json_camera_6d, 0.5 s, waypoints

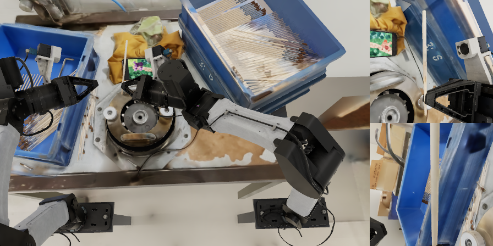R -155 -97 758, -88 -21 42, 41 11 91, 4. L -231 -92 708, 75 -33 58, 60 -4 -80, 28. Camera 877, 0 -34 -94
{"right": {"position": [-0.155, -0.097, 0.758], "rotation": [0.237, -0.972, 0.011, 0.407, 0.110, 0.907], "gripper": 0.004}, "left": {"position": [-0.231, -0.092, 0.708], "rotation": [-0.285, -0.944, -0.164, 0.603, -0.043, -0.797], "gripper": 0.028}}

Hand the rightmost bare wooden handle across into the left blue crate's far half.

{"right": {"position": [-0.155, -0.097, 0.758], "rotation": [0.237, -0.971, 0.012, 0.407, 0.110, 0.907], "gripper": 0.000}, "left": {"position": [-0.166, -0.141, 0.761], "rotation": [-0.281, -0.945, -0.167, 0.603, -0.039, -0.797], "gripper": 0.028}}
